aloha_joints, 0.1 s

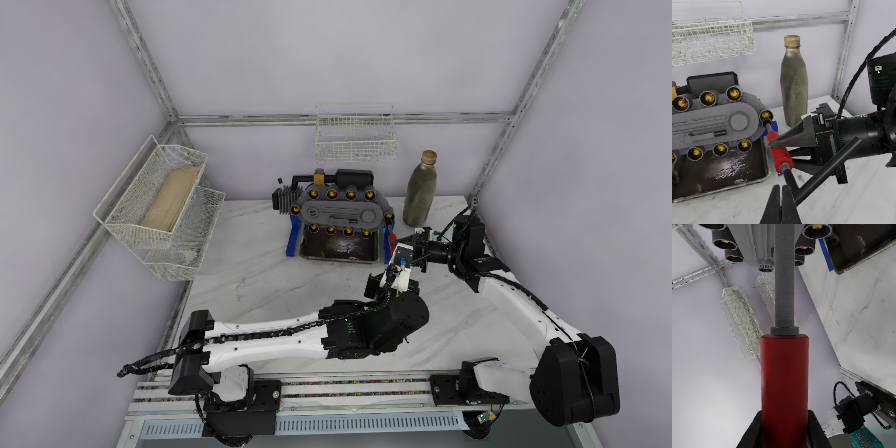R joints 8 72 49 -6 -58 86, 308 -114 263, 34 91 -25, -41 -10 -91, 24. L joints -82 90 82 -16 -61 -18, 198 -84 355, 92 -32 -20, -34 -94 -4, 0. Camera -118 58 881, 64 -1 -77, -2 -100 0
[-1.435, 1.565, 1.432, -0.280, -1.067, -0.321, 0.00, 0.146, 1.254, 0.852, -0.097, -1.015, 1.497, 0.26]

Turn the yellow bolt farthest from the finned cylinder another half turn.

[-1.441, 1.580, 1.438, -0.278, -1.068, -0.328, 0.00, 0.136, 1.265, 0.882, -0.115, -1.015, 1.489, 0.00]
